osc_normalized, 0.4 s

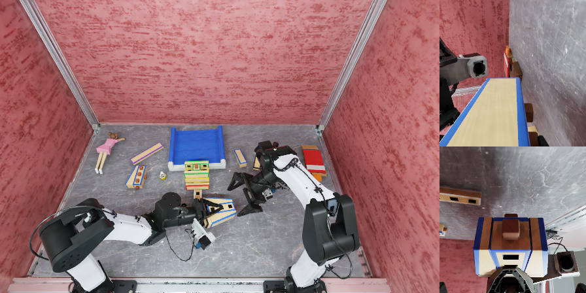R 246 -118 155, -21 67 -71, -95 -30 0, 95. L 230 -56 112, 28 -93 -26, -6 25 -97, 42. Camera -126 -62 893, 64 0 -77, 0 -100 0

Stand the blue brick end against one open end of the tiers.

[-0.021, 0.061, -0.072, -0.011, 0.000, 0.012, -1.00, 0.000, 0.000, 0.000, 0.000, 0.000, 0.000, 1.00]
